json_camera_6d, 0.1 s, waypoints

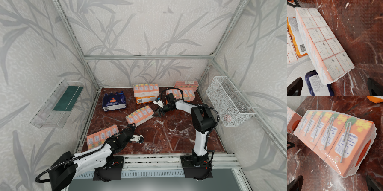R 101 153 933, -80 41 44, 34 -28 90, 93. L -86 270 840, 29 -19 94, -24 94 26, 93. Camera 901, -1 -64 -77
{"right": {"position": [0.101, 0.153, 0.933], "rotation": [-0.491, -0.867, -0.088, 0.342, -0.285, 0.896], "gripper": 0.093}, "left": {"position": [-0.086, 0.270, 0.840], "rotation": [0.927, 0.298, -0.226, -0.238, 0.936, 0.260], "gripper": 0.093}}

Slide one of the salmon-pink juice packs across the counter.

{"right": {"position": [0.108, 0.142, 0.938], "rotation": [-0.465, -0.884, -0.042, 0.422, -0.263, 0.868], "gripper": 0.093}, "left": {"position": [-0.092, 0.237, 0.836], "rotation": [0.896, -0.279, -0.347, 0.353, 0.919, 0.174], "gripper": 0.093}}
